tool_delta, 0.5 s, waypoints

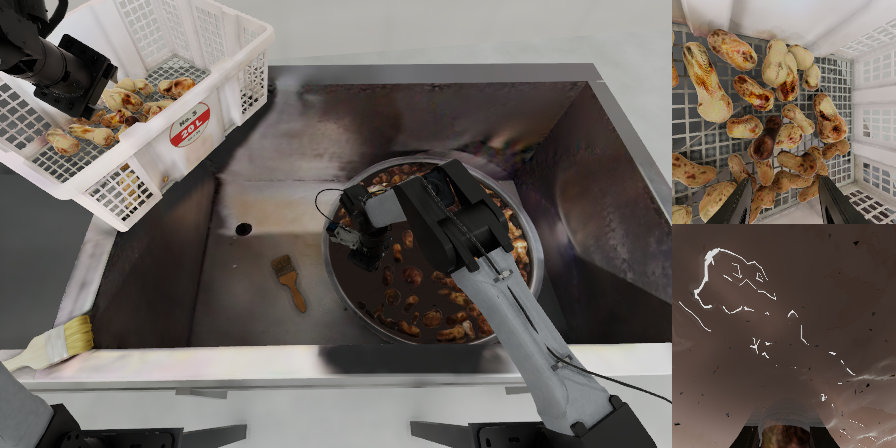R 91 832 335, 2 100 -2, 53 1 85, 27. L -386 429 478, -9 82 56, 50 -46 74, 47. Camera 552, 1 88 47, 100 -1 0

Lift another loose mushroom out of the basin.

R500500500500500500498 L490510425497501500501
